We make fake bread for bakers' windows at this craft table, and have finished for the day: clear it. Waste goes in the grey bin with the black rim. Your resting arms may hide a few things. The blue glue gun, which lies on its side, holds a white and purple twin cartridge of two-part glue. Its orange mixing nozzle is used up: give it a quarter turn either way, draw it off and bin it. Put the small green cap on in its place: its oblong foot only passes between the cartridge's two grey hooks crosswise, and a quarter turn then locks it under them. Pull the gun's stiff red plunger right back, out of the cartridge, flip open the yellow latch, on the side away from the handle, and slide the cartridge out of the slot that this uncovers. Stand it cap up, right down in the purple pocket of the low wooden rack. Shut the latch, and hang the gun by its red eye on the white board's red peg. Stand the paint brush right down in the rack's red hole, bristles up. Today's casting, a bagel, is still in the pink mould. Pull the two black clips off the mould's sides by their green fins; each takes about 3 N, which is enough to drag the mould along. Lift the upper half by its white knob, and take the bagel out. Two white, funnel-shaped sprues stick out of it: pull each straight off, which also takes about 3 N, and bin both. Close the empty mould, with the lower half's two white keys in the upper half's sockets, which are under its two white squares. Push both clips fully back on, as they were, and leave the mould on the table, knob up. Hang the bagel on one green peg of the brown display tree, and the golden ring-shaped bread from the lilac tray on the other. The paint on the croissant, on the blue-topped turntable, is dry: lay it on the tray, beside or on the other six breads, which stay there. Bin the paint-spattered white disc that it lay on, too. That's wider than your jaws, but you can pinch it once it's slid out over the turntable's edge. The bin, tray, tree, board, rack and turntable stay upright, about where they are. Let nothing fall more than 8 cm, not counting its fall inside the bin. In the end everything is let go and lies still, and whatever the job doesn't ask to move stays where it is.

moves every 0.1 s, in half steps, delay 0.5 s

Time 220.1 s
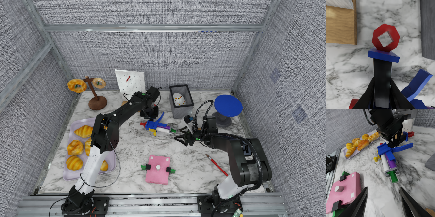C552 R517699361416545530543523588065 L480708397511596526599491492026

R464556505506484498500 L487550482492500513490
R468540504503488500500 L487546482494500512490
R479522505504494502500 L486542481492500513490
R491508504 L486536481492500513490
R492508503 L487530482494500512490
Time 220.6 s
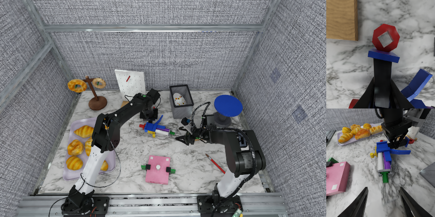C552 R517705364417549526531503595065 L479713396507597524600494493026

R493512498 L487530482494500512525
R492514493493496500500 L487530482494500512525
R494514492493496500500 L489528481493500510522
R495508494494498502500 L488528484493500510500
R498502497 L488524487493500508500
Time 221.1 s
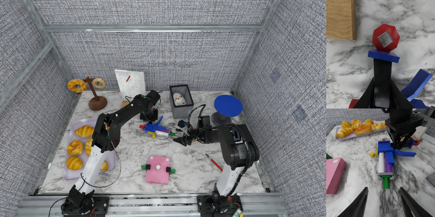C552 R514708366416548525528498596065 L479715396507597524600494493026

L487520490493500508500
L487498482492500506500
L486474478494500505500
L490446480
L495424484
